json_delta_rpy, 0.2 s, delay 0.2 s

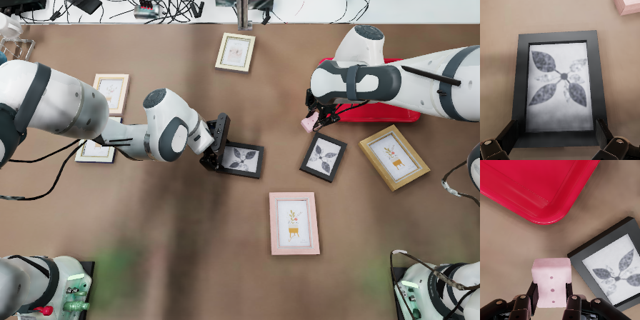R 504 -229 77, -12 18 -98, -84 -54 1, 35. L 400 63 20, -7 -44 -90, -99 16 0, 89. Camera 10 -22 973, 36 3 -93, 2 -100 -3

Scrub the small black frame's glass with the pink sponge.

{"right": {"position": {"x": -28.3, "y": 52.8, "z": 0.3}, "rotation": {"roll": 0.5, "pitch": 0.1, "yaw": -8.7}, "grip": 0.00}}
